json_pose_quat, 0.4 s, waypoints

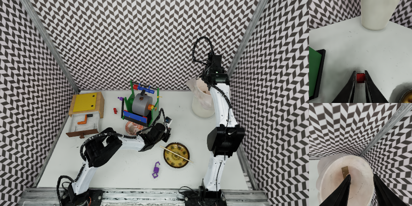R 556 -392 337, 75 -43 -50, -21 -88 43, 50. L 374 -140 42, 67 -55 -50, -63 -78 1, 20. Camera -103 -68 887, 63 2 -78, 1 -100 -1
{"right": {"position": [0.556, -0.392, 0.337], "rotation": [0.249, 0.867, 0.000, 0.431], "gripper": 0.050}, "left": {"position": [0.374, -0.140, 0.042], "rotation": [0.169, 0.817, -0.287, 0.471], "gripper": 0.020}}

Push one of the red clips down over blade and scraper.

{"right": {"rotation": [0.248, 0.867, -0.001, 0.432], "gripper": 0.051}, "left": {"position": [0.372, -0.136, 0.073], "rotation": [0.166, 0.819, -0.282, 0.471], "gripper": 0.000}}
